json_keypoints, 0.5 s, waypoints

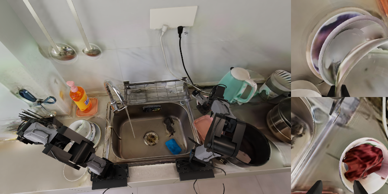R 318 -349 87, 49 -2 -87, 49 -82 29, 45. L 165 429 130, 27 -23 -94, 69 -64 35, 9. Camera -141 26 902, 57 -3 -82, -9 -100 -3
{"right": {"points": [259.1, -346.7, 191.4, 301.7, -322.1, 77.3, 333.5, -375.5, 96.1]}, "left": {"points": [132.7, 456.4, 241.9, 174.4, 419.6, 134.6, 154.7, 437.9, 124.5]}}

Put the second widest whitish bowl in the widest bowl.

{"right": {"points": [276.4, -346.9, 159.8, 323.6, -325.8, 46.6, 354.5, -379.4, 68.6]}, "left": {"points": [141.1, 463.9, 212.0, 178.8, 428.5, 103.2, 165.9, 442.1, 96.2]}}
